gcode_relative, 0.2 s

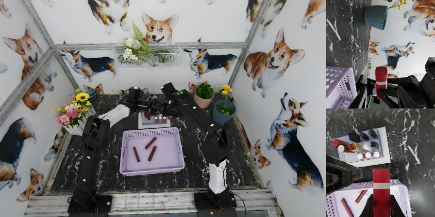R 407 -97 189, 35 13 -93, -9 -98 -17, 23. L 450 -55 185, -10 -98 -17, 16 -18 97, 44. Camera -129 -44 889, 64 -2 -77, -3 -100 0

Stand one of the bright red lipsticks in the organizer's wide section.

T1 G91 G1 X-0.6 Y-0.3 Z1.8 A0.2 B0.0 C0.1 S11.7
T2 G91 G1 X-0.3 Y-6.9 Z-1.4 A0.0 B0.0 C0.0 S44.6
